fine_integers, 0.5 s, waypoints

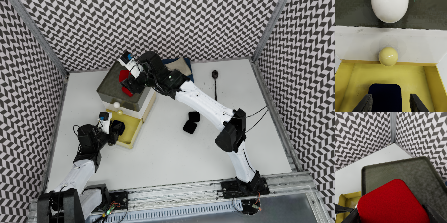R 420 149 303, 52 71 -47, 81 -59 0, 68. L 315 247 103, 81 -39 -44, -41 -91 4, 43. Camera -116 29 942, 49 -3 -87, -9 -100 -2
41961,14941,30349,-20988,-10675,-12592,6849,31537,24732,10327,24209,-4855,14894,4303

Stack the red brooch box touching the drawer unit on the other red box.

42260,15273,28842,-21245,-10654,-12423,2792,33667,24305,11147,23516,-4993,16220,4420
